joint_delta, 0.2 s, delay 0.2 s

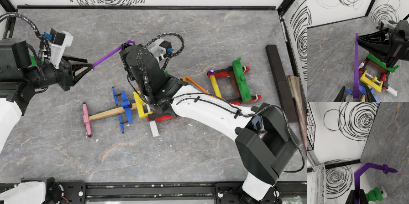R joints 48 108 74 13 21 96, 415 73 213, 84 42 -33, -29 -18 -94, 6. L joints 1 76 54 -19 50 12, 346 181 233, 50 -76 -41, -70 -64 33, 24. Camera -7 5 853, 36 -2 -93, -1 -100 2

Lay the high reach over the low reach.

R500500500499498500494 L445540502576453456501
